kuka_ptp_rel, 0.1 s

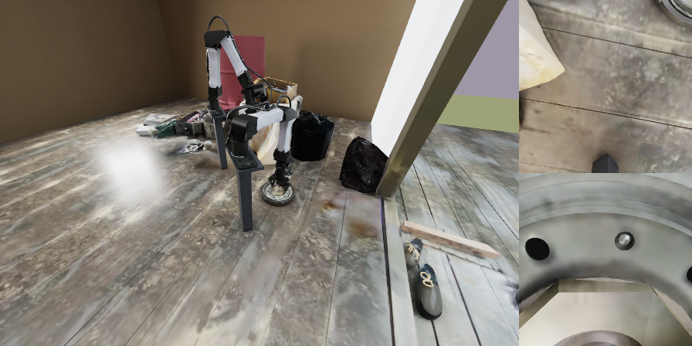R joints 33 184 91 2 1 9, 275 -126 53, -1 0 -100, 41 -91 0, 91. L joints -34 96 35 -17 1 1, 221 159 399, 17 -12 -98, -58 -81 0, 40. Camera -146 -899 789, 29 76 -58, 94 -35 0

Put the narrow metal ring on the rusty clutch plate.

R: PTP_REL {A1 -0.02, A2 -1.74, A3 -0.23, A4 -1.63, A5 0.00, A6 -0.01}
R: GRIP(91.8)
L: GRIP(40.5)
